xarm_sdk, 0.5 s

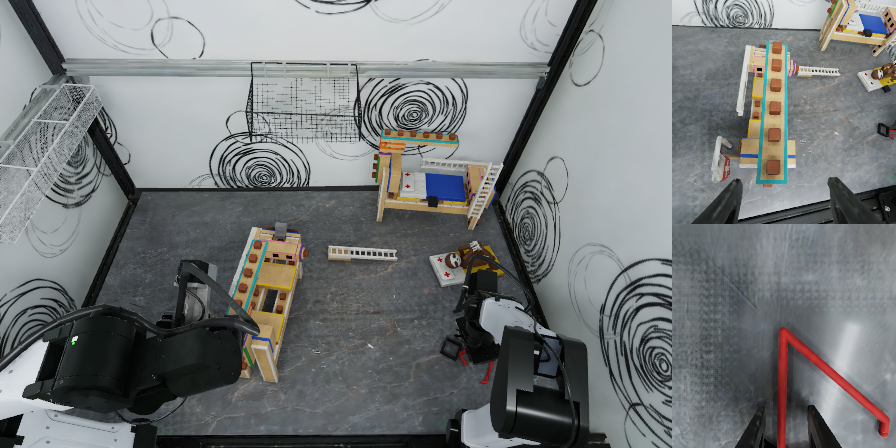R 217 -390 18, 6 -23 -97, -98 -19 -2, 27. L 137 115 340, 73 -21 -65, -15 -98 15, 61. Camera -131 -49 897, 64 -2 -77, -1 -100 1
right.set_servo_cartesian([217.2, -389.8, 18.2, -179.1, -13.8, -79.3])
right.set_gripper_position(252)
left.set_servo_cartesian([137.5, 114.9, 340.3, 167.2, -48.1, 1.0])
left.set_gripper_position(578)

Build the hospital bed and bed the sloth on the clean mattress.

right.set_servo_cartesian([218.0, -390.4, 18.0, -179.0, -13.9, -79.0])
right.set_gripper_position(0)
left.set_servo_cartesian([137.4, 115.0, 340.3, 167.2, -48.0, 0.9])
left.set_gripper_position(582)
